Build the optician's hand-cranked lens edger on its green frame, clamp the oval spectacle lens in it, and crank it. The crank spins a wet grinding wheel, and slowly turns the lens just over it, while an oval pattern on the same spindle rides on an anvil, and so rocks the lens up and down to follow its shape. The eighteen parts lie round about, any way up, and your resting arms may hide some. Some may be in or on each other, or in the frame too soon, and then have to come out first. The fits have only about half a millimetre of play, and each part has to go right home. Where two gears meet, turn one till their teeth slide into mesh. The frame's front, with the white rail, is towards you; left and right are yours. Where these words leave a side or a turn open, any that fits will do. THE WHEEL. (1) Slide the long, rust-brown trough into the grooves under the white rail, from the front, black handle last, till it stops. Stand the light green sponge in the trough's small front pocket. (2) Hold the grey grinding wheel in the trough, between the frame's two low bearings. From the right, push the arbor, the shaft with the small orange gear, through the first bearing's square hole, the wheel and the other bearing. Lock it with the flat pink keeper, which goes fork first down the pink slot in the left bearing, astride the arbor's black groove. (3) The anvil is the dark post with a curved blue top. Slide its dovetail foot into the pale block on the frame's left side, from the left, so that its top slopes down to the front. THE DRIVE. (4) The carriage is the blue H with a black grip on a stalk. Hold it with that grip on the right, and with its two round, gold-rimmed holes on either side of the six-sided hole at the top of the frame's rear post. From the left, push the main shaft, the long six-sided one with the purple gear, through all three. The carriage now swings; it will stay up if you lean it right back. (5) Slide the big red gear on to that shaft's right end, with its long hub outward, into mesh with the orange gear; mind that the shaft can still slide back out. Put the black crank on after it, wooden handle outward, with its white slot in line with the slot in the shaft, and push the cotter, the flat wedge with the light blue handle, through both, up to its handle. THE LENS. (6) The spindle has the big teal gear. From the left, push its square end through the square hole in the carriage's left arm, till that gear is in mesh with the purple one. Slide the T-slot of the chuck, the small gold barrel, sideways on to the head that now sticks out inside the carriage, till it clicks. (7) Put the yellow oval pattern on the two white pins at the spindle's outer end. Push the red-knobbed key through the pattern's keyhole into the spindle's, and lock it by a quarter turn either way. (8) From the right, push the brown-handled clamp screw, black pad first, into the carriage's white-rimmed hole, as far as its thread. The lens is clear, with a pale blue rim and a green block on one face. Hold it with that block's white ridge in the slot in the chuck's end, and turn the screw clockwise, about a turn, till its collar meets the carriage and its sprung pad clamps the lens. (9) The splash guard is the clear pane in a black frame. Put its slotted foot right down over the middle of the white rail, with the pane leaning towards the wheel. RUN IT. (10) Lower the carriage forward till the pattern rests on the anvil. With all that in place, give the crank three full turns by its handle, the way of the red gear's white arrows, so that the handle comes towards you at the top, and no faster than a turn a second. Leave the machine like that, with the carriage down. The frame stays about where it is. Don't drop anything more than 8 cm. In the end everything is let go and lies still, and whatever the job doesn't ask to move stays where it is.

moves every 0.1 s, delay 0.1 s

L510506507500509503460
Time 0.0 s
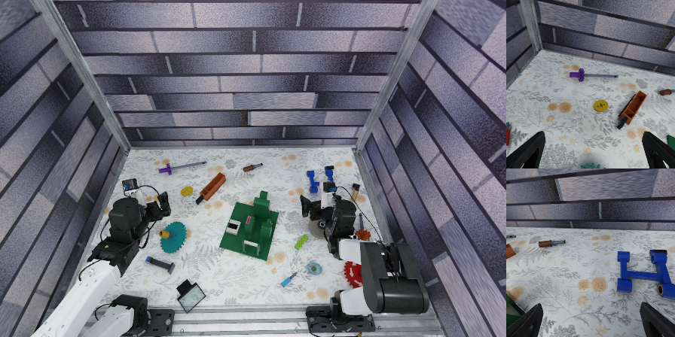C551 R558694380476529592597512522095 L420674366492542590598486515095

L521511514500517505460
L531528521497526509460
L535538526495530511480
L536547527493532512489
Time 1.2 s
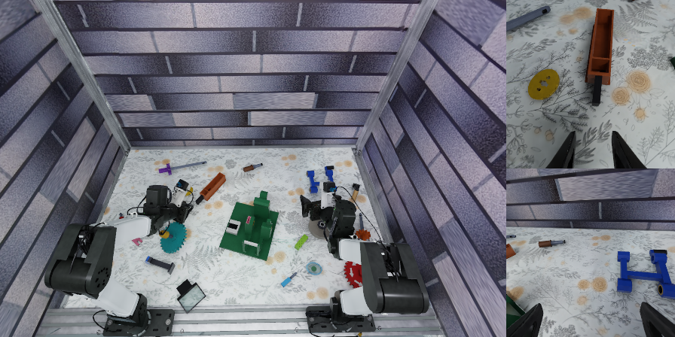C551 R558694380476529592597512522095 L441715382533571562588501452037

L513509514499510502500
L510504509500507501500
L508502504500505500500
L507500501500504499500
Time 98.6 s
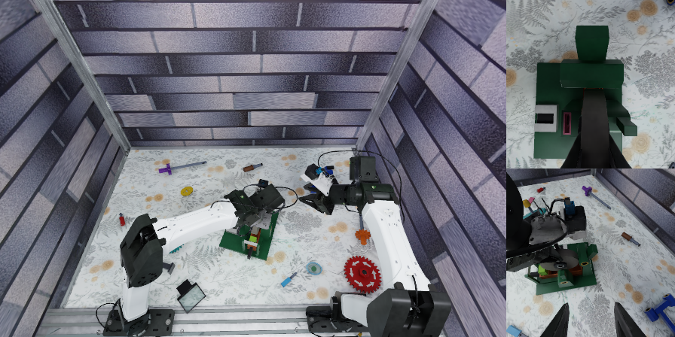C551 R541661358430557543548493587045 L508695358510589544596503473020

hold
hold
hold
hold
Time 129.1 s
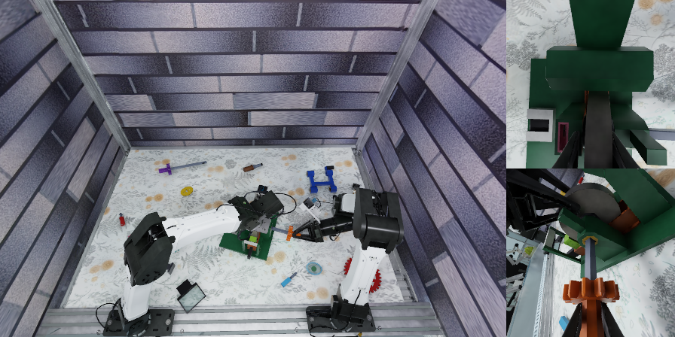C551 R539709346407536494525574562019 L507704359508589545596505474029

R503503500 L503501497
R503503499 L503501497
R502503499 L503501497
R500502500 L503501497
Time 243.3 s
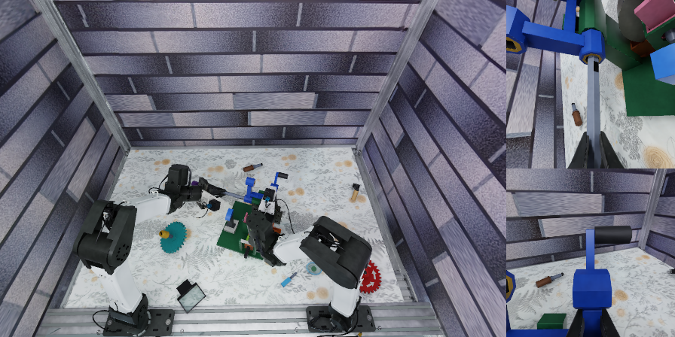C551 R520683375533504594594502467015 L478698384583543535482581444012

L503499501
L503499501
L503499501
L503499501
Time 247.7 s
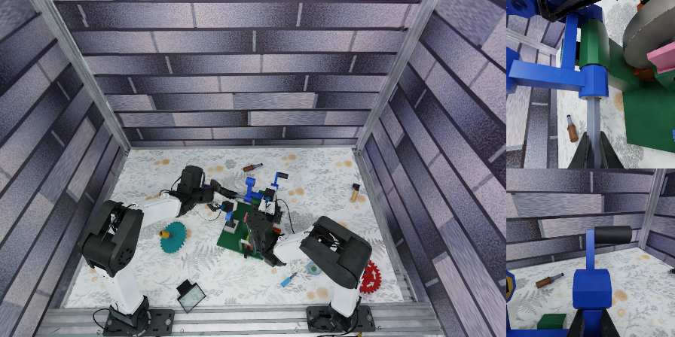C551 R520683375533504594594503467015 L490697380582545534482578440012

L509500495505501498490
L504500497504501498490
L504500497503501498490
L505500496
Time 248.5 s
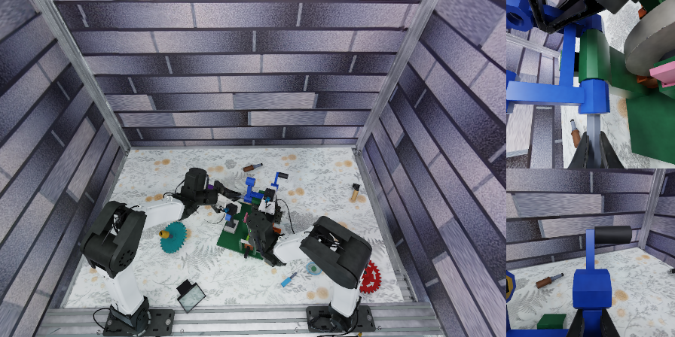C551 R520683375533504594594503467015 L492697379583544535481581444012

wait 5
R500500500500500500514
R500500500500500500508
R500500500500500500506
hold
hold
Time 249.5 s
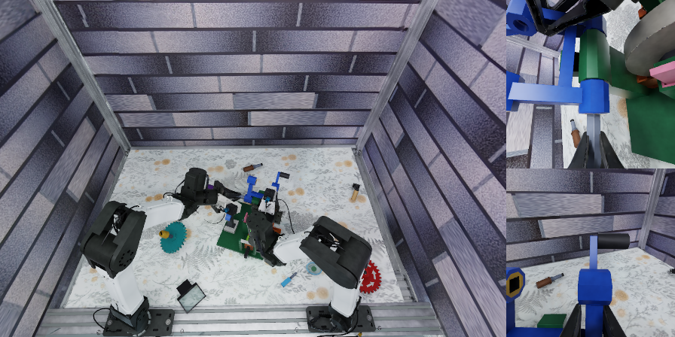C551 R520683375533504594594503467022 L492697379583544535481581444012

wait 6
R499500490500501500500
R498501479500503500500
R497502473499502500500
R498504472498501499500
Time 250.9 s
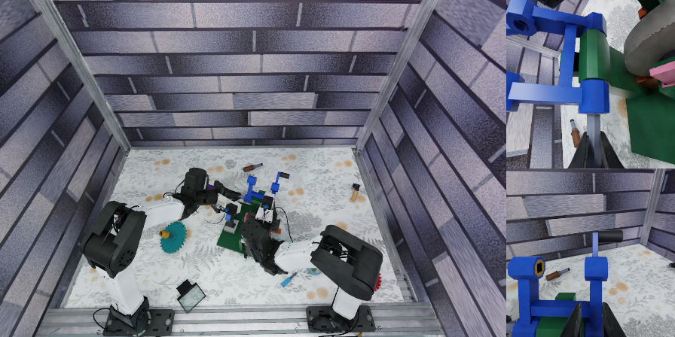C551 R518680366531508595595506469022 L492697379583544535481581444015

R536516490482500497500 L500500500500500500518
R542518488478499497500
R552516485473499499500
R559513482469498500500
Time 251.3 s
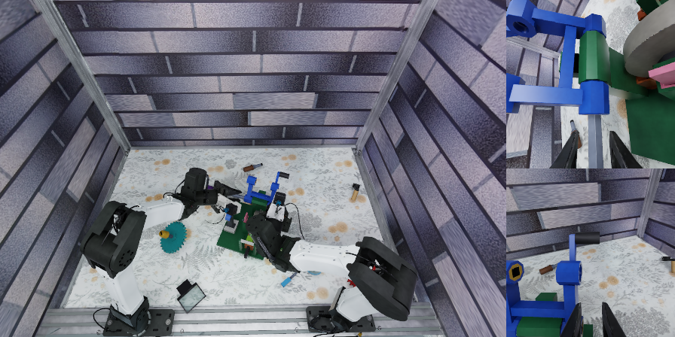C551 R528678364528522593595506470022 L492697379583544535481581444032

R561508483470498503500 L489498494498500500500
R557502484472498505500 L479496487495501501500
R548501485475497505500 L471493483484497499514
R541502487477496505500 L465495481474494497514
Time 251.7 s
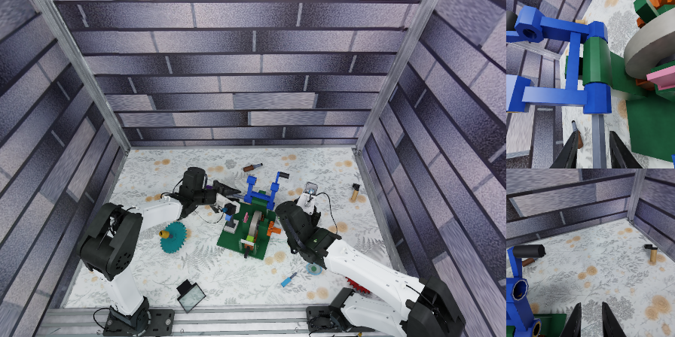C551 R548672362527542587594510466022 L490692377584543534482580443039

R533503488480497503500 L468498485456487493508
R529503490483497502500 L473498487441482490500
R523502493488498501500 L478492493435479488500
R521499495492501501500 L480484496434478486500
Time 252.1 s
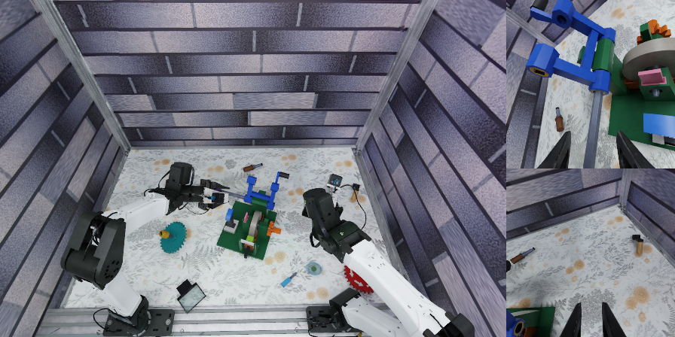C551 R560669361525554580592512464022 L481687376583548528499551414046

R513501496494500500500 L479485496433478486500
R506502497495499499500 L479489496432478486500
R503504497496499498500 L480493497431479486500
R503504497497500498500 L481495497430479486500
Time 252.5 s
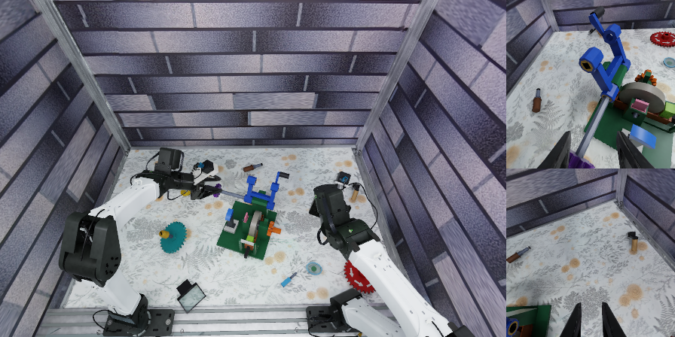C551 R562669361524557579592512463022 L475676379586548520524498403046

R504502498498500498500 L481495498430479485500
R503502498498500498500 L481492499431479485500
R503502499 L481492502433479485500
R502501499 L482493504433479484500
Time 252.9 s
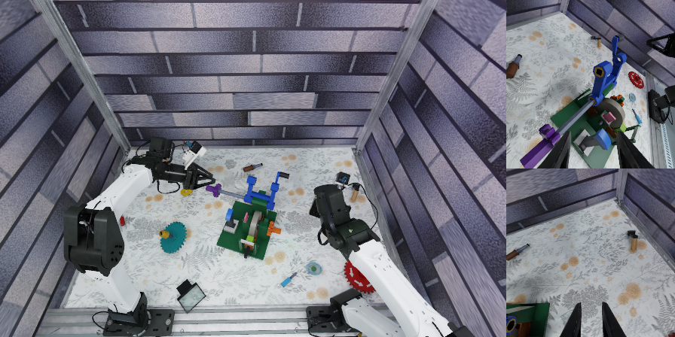C551 R562669360524558578592511463022 L469669381589544512538442428046

R502500500 L484498505434479484500
L485501506434479484500
L483508508437480484500
L481513511440480484500
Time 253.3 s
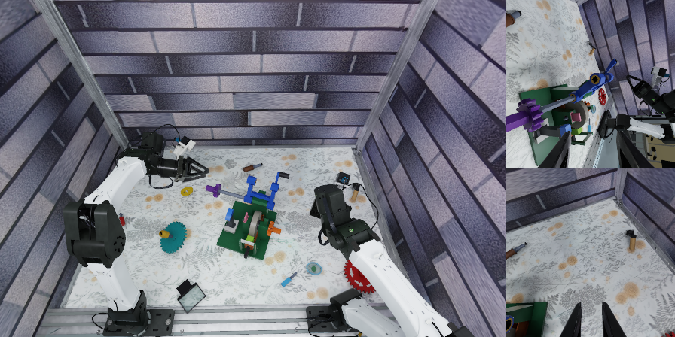C551 R563669360525558578592510463022 L464666384593535509536409480046

L480533514451483486500
L480552516462486489500
L485565512469490491500
L488567510474492493500
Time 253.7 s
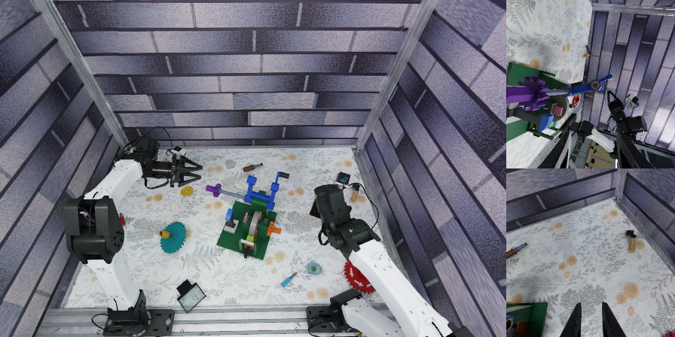C551 R563669360525558578592510463022 L458675387595529511525406523046

L491556506479494494500
L492547504483495495500
L493539502486496496500
L493536499487497496500
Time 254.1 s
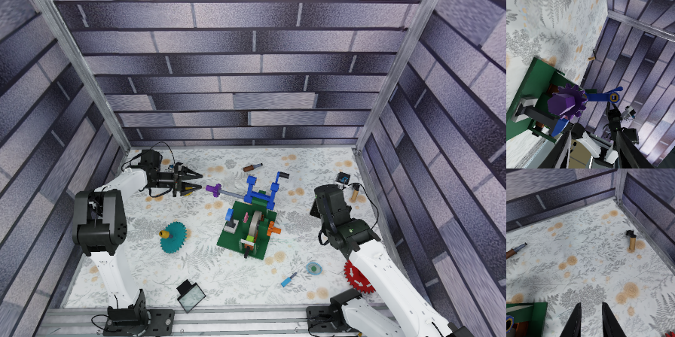C551 R563669360525558578592510463022 L457687388596527512520410539046

L495529498490498497500
L495523498492498498500
L496519498493499498500
L496517497494499498500
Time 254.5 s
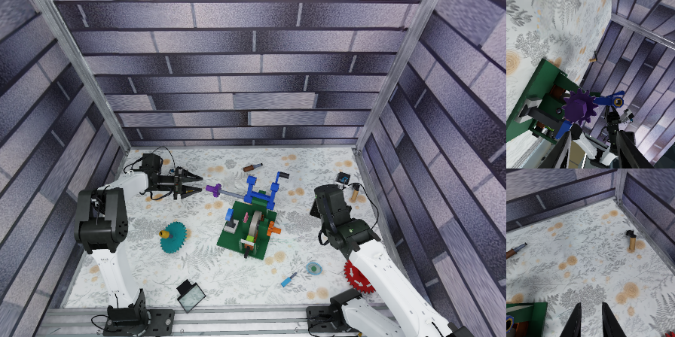C551 R563669360525558578592510463022 L456690389596526512519412543046

L496517497494499498500
L496517497494499499500
L497516497494499499500
L498511498496500499500
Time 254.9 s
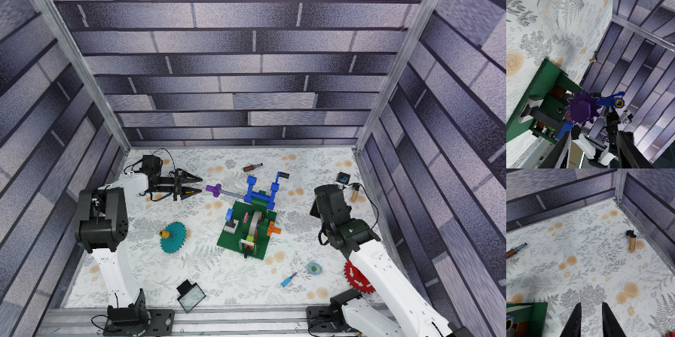C551 R563669360525558578592510463022 L455693388596525512517413546046

L500505498
hold
hold
hold
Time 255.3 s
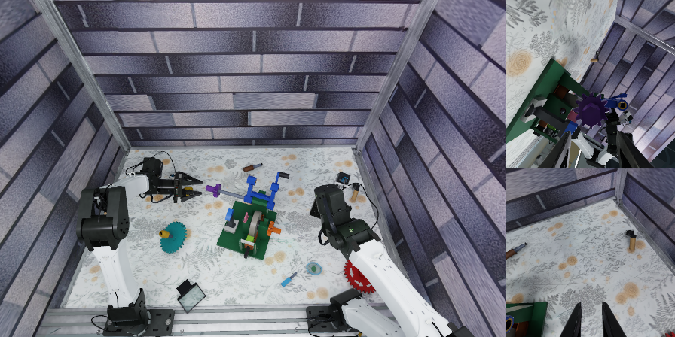C551 R563669360525558578592510463022 L455695388596525511517414548046

L506501502498499501500
L512504504494499502500
L515504504494499503500
L515504503496499503500
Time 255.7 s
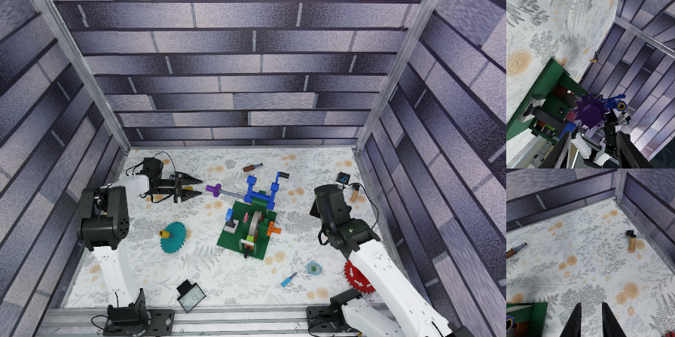C551 R563669360525558578592510463022 L456695388596525511516416552046

L514505503498499503500
L511505504500499503500
L509504505501499503500
L509503505502499503500
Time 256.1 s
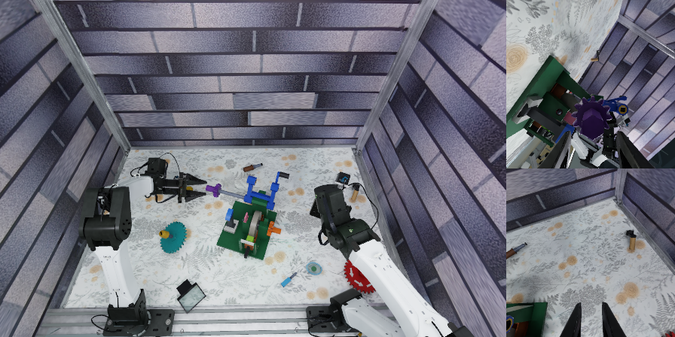C551 R563669360525558578592510463022 L460696388596525510516417553046

L509504504501499503500
L510505504501499503500
L510505504501498503500
L510505504501498503500
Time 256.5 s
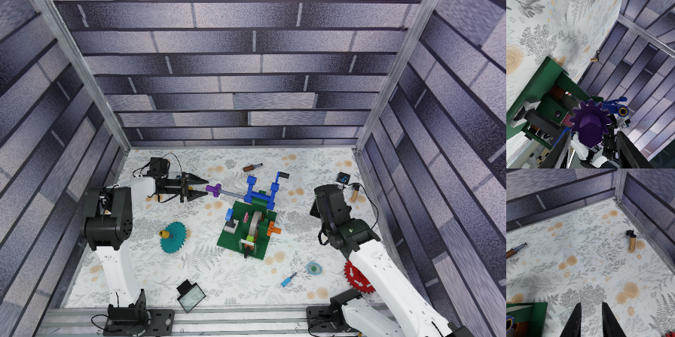C551 R563669360525558578592510463022 L462696388596525510516417553046

L510505503500499503500
L510503504501499503500
L508502504502499503500
L506502504502499503500
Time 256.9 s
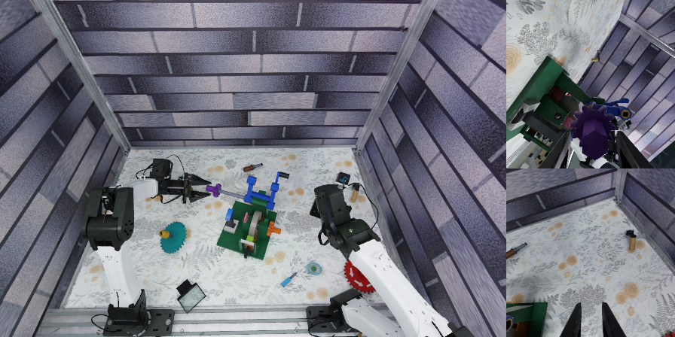C551 R563669360525558578592510463022 L464697388596525509516417554046

L504503503501499503500
L503503503501499503500
L503503503501499503500
L503503503501499503500
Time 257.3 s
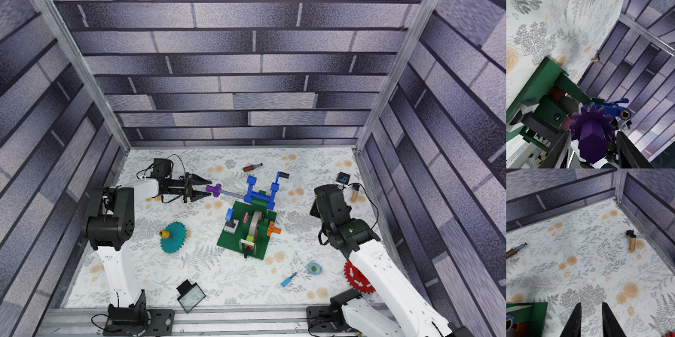C551 R563669360525558578592510463022 L464697388596525509516417554046

L503503503501499503500
L502502502
L501500502
L500499502
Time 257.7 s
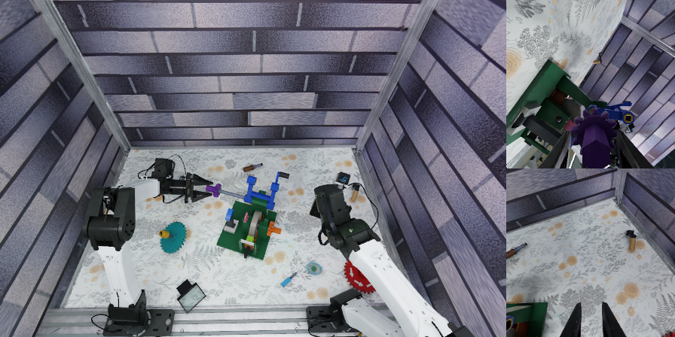C551 R563669360525558578592510463022 L465698389596528510518417553046

hold
hold
hold
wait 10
L501499500500500500460
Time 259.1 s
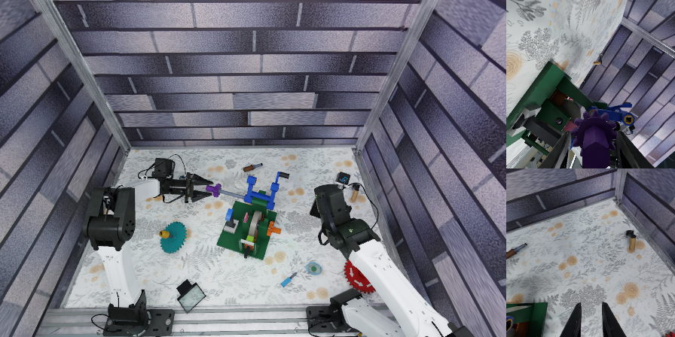C551 R563669360525558578592510463022 L465698389595528510518417553046

L501499500500500500460
L501499500500500500474
L501499500500500500481
L501500500500500500481
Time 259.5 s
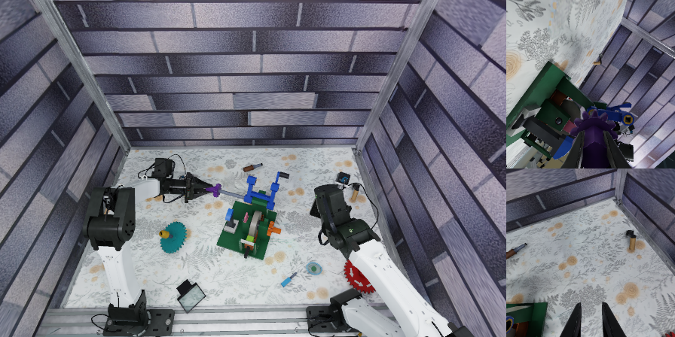C551 R563669360525558578592510463022 L465698389595528511518418554020

L501500500500500500481
L501499500
L500499500
L500500500
L500500500
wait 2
L502499500501500500490
L505498500
L507498499502500500490
L508498498
L510498496
L512497495502501501490
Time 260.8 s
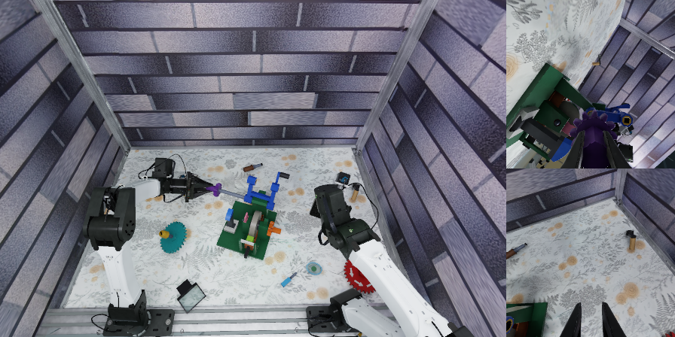C551 R563669360525558578592510463022 L465698390596527512517417553020

L500500500500500500490
hold
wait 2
L502496501506499499490
L502493502513498499490
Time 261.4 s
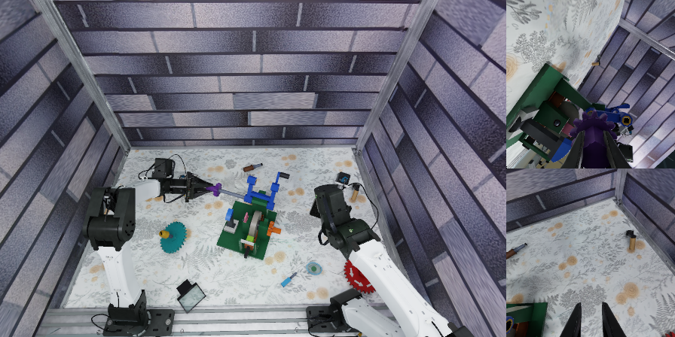C551 R563669360525558578592510463022 L465698390596527512517417553020

L503494499513499498490
L503496495510499498490
L503498494505501500490
L503500493501502502490
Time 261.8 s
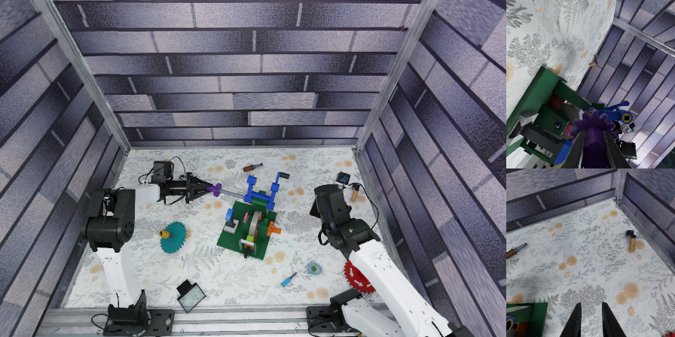C551 R563669360525558578592510463022 L465698390596524515514413546020

L503501493496502502490
L504501493493502503490
L504502493490501503490
L503503494489501503490
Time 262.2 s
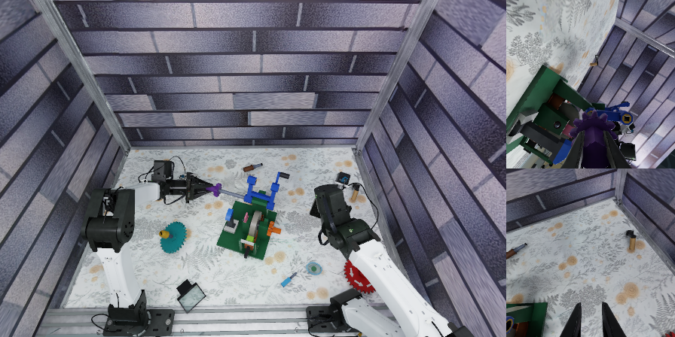C551 R563669360525558578592510463022 L465697390596526513516415550020

L503502496490500503490
L504501497491500503490
L504499498497500501490
L505496500503500500490
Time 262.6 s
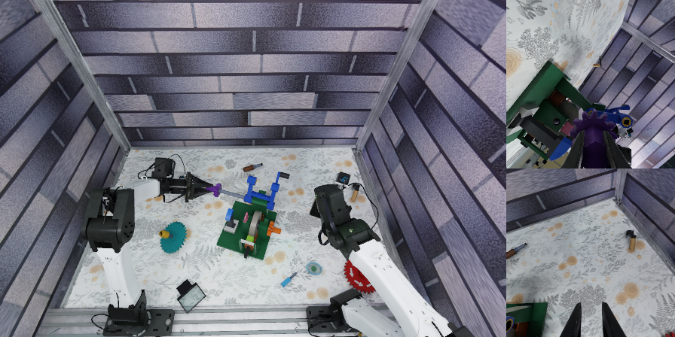C551 R563669360525558578592510463022 L465698389595530512518420557020

L505497499506501499490
L504499498507502498490
L504499498506501498490
L503499497504501499490
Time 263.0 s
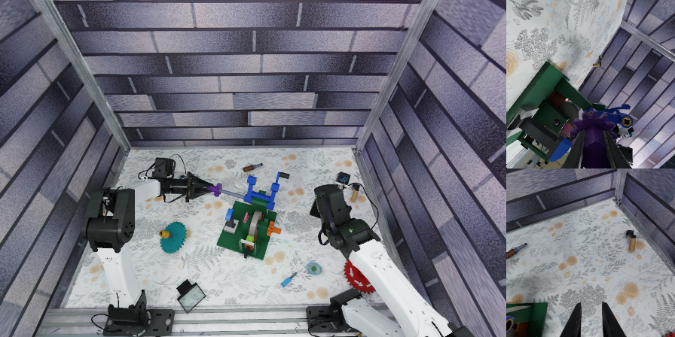C551 R563669360525558578592510463022 L466697389595528512518417553020

L503499497503501499490
L503499497
L500500500500500500490
hold
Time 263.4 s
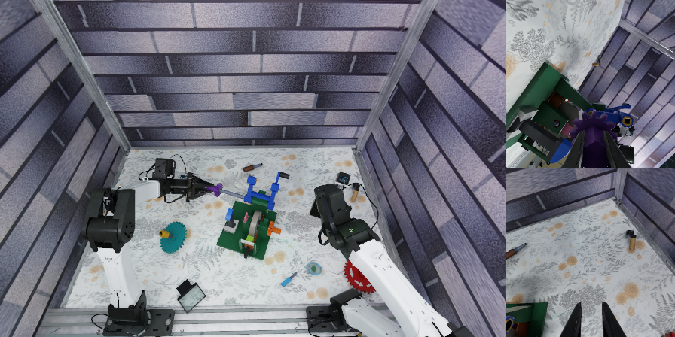C551 R563669360525558578592510463022 L466697389595528512518417552020

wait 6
L502500500
L504499500
L505500500501499500490
L506500499
L507499499
L507498499
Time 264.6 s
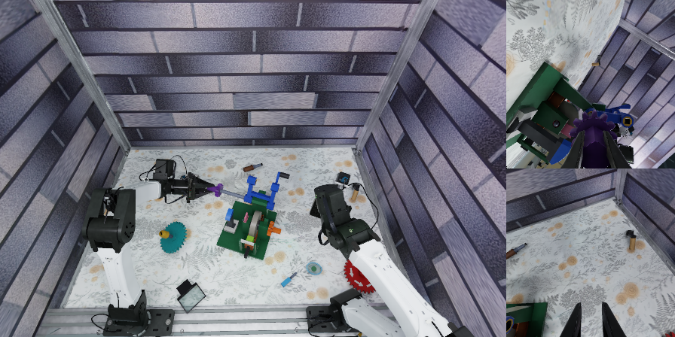C551 R563669360525558578592510463022 L466698389595527513517417553020

L500500500500500500490
hold
hold
hold
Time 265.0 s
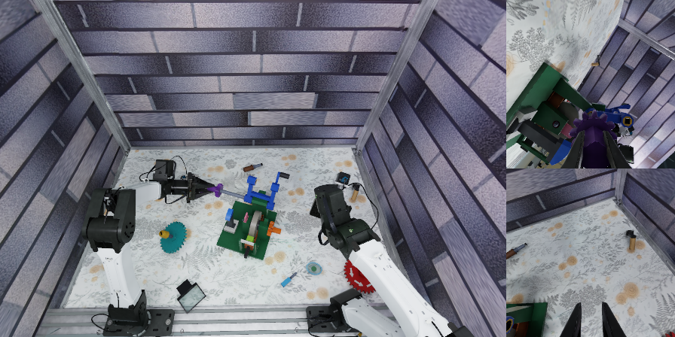C551 R563669360525558578592510463022 L466698389595527513517416552020

L501497501506499499490
L502493502512499498490
L503495499512499498490
L503497496509500498490
L503499494504501500490
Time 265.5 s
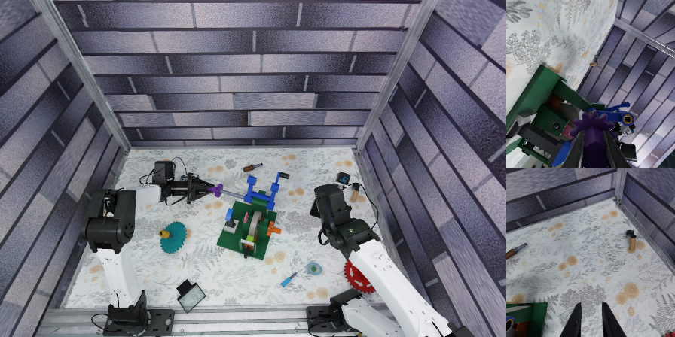C551 R563669360525558578592510463022 L466698389596524515515413547020

L503502493499502502490
L503502493495503502490
L503502493492503503490
L503502494490502503490
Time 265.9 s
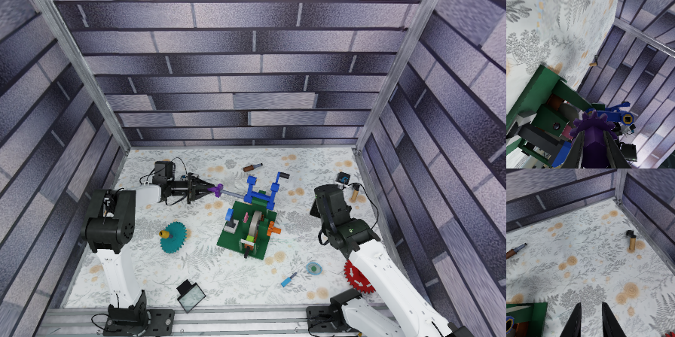C551 R563669360525558578592510463022 L467697389595526514516414549020

L503503494489501502490
L503503495490500502490
L504502497491500502490
L504499499497500501490
